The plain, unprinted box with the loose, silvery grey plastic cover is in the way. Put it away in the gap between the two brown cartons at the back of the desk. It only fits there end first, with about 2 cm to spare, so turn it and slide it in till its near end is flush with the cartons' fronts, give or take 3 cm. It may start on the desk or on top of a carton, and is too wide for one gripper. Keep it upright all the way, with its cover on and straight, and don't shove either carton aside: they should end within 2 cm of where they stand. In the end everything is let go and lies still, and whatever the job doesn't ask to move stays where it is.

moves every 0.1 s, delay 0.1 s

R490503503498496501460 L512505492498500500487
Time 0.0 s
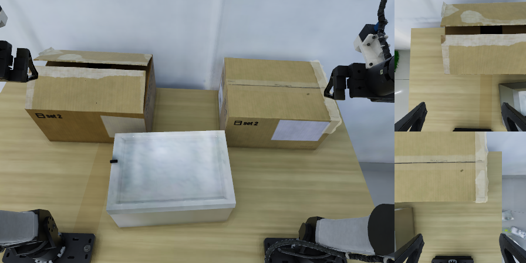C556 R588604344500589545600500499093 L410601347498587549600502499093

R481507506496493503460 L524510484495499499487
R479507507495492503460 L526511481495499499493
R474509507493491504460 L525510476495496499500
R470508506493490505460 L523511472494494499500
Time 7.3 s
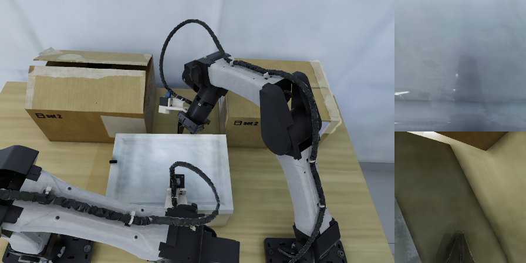C556 R496661343454575453541565564000 L494658290496587549600505499081

R512482454490511496500 L489482516518523491500
R512482456490511497500 L492480518518524490500
R511482458491512499500 L495480520518523489500
R511483459492512500500 L498479520518523488500
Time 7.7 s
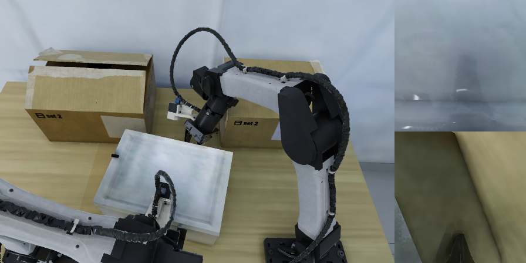C556 R501661336452577458550563559000 L486658286511586549597503474081

R511483460493513502500 L502479521517523487500
R510482462494513504500 L504478521516523485500
R509482465495513506500 L508479523514522484500
R508482467495512507500 L511479522512522484500
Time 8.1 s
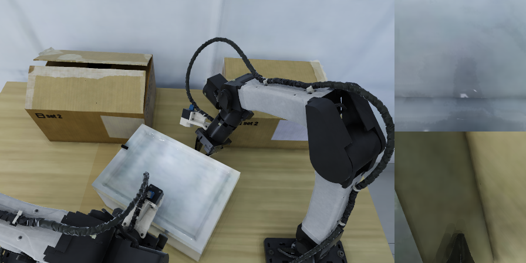C556 R508660330449579466559561553000 L480657286527585546585501448081

R506482470497512508500 L516478521510521483500
R505483471497511509500 L520477518508521483500
R504483472499510510500 L523476516507522482500
R503484474500510510500 L526474515507523481500
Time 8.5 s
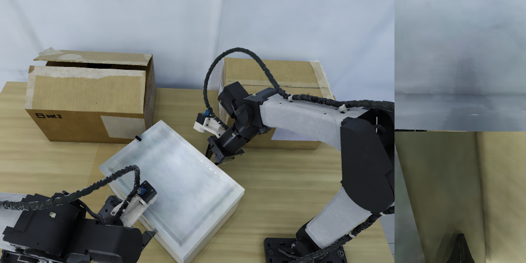C556 R514659325444580476565560547000 L476656289540583539570500428081

R502484476501510510500 L527472515508524479500
R501484478503510510500 L529470515509525479500
R499485479504509511500 L530469517510525479500
R498485480506508511500 L531468517511527479500
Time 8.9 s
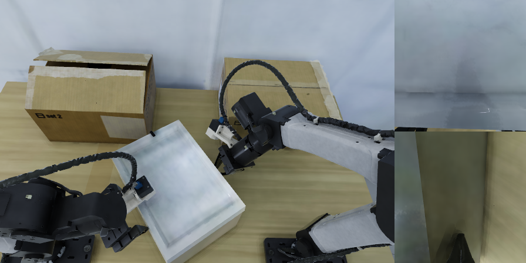C556 R519658319440579486569559542000 L474656294550581530552500415081

R495485482507507512500 L532469518511528478500
R493485485509506512500 L533469518511529478500
R492483490511507512500 L534466520512530478500
R491482495512507512500 L535464522513531477500
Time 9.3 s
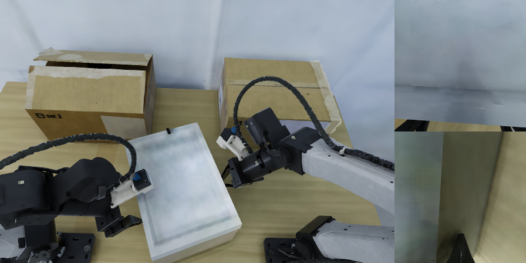C556 R523658313437578496571559539000 L472657299555581520535499406081

R490481501514507512500 L536463525514530477500
R490482506514506512500 L537460525514529476500
R490482508514506511500 L536459524515526476500
R489482510513504511500 L536459520515524475500
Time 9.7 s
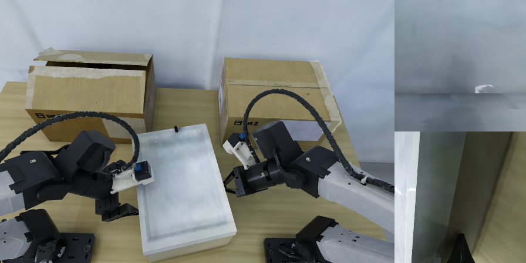C556 R524657310435575506571559538000 L472659305558581508519496402081

R487481511513503511500 L535460516515522476500
R487480513513502511500 L534461515514520476500
R487479514514502511500 L534461514512519476500
R486478515515502511500 L534462514511519476500
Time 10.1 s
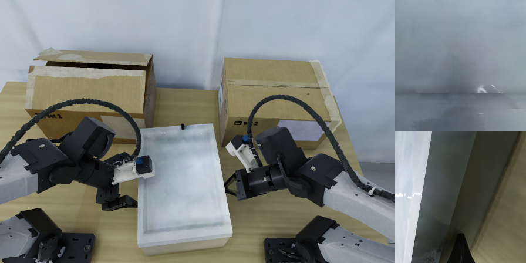C556 R524657309434575511572558538000 L472659309559580505511498401081

R486478516516502511500 L533463513510518476500
R486477516516502511500 L532463512510518477500
R485477516515501511500 L531463508510516477500
R485476515513501511500 L531463505510514477500
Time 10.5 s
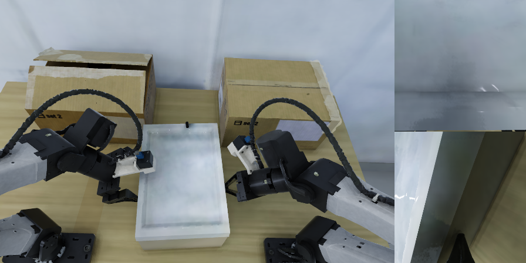C556 R525657310434574515573557539000 L472659313561580501504498400081

R484476515512500511500 L530464502509513477500
R485476515512500511500 L530464502508512477500
R485476515512500511500 L530464502508512477500
R484476515512500511500 L530464502508512477500
R484476515512500511500 L530464502508512477500
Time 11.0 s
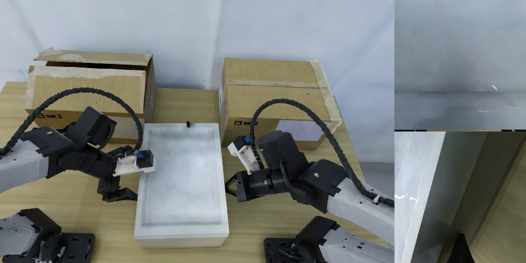C556 R525657310435574516573556539000 L473659313561579501503499400081

R485476515512500511500 L530464501508512478500
R485476515512500511500 L530464501507512478500
R484476515512500511500 L530465501507511478500
R487476520514500511500 L531465506507513478500
R490477524516501510500 L533465511507514478500
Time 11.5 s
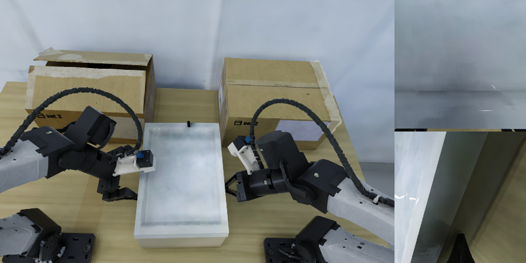C556 R525657310435574516573556539000 L473658313561579501502500400081

R490477531518501510500 L534466517507514477500
R490477536520500509500 L532468520506513477500
R488475544523500509500 L530469526505512478500
R487472548525500509500 L529469529505511478500
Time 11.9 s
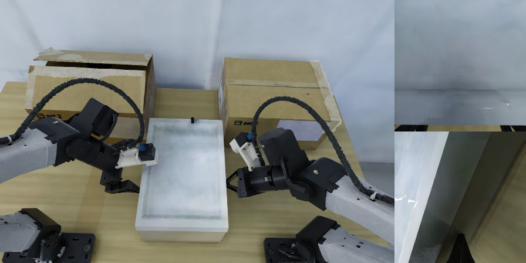C556 R526658314436574520574554539000 L474658318562578499498500400081

R486469548526499509500 L528471529505510479500
R484467538523498510500 L526471519505509480500
R483465536523497510500 L525473515505508481500
R483463534523497510500 L524474513504507481500
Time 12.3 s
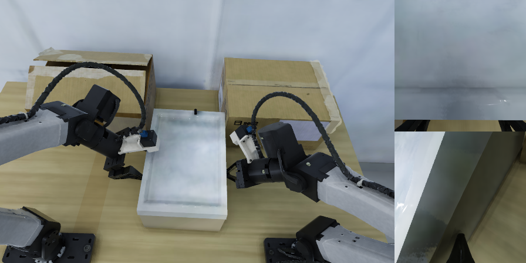C556 R527660321437573526576550541000 L475657326564577497495501400081

R483463536523497510500 L524474514503507482500
R483462535522498510500 L524475513503507482500
R482461533522497510500 L524475511502507482500
R482461532521497510500 L523476509502506482500
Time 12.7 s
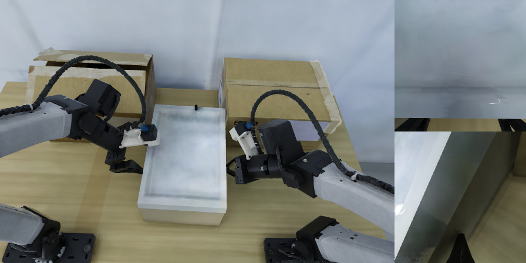C556 R527660325438573530577547544000 L475657330565576497495501400081

R482460531521497510500 L523476509502506483500
R482460532521497510500 L523477509502506483500
R482460529521497511500 L523477506502506483500
R481460526520497511500 L522477503501506483500
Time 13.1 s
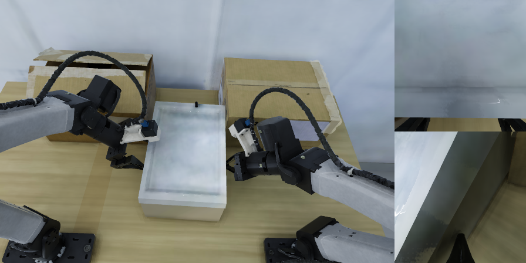C556 R527660328439573532577544545000 L475657333565576497494501400081

R481460523519497512500 L522477501501506483500
R481460523518497512500 L522477500501506483500
R481460522518496512500 L522477500501506483500
R481460521518496512500 L522477499501506483500
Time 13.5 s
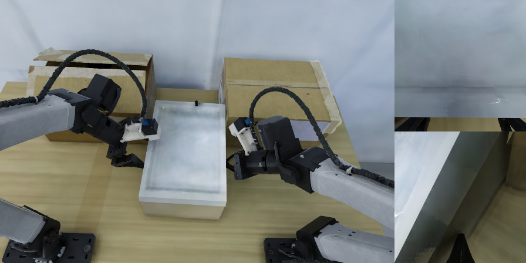C556 R527660329440573533578544546000 L475657334565576498494501400081

R481460521518496512500 L522477499501506483500
R481460521517497512500 L522477499501506483500
R481460521517497512500 L522477499501506483500
R489472516513500508500 L512487499500503490500
R498484512508502504500 L502497499499500496500
R498484512508502504500 L502497499499500496500
R507484506505504502500 L492499498499499498500
R517485501503506499500 L483501497498499501500
